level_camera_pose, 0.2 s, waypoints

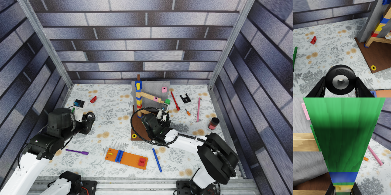R 110 704 474, 41 25 88, 91 -1 -42, 22. L -281 614 382, 23 57 79, 96 1 -28, 47. Camera 875, 0 77 64, 100 0 0
R527676368541525588591499458022 L430654345523557579596501472047

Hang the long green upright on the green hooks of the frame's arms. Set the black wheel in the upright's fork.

R527676369539526588592500460000 L430654346522558578596501473004
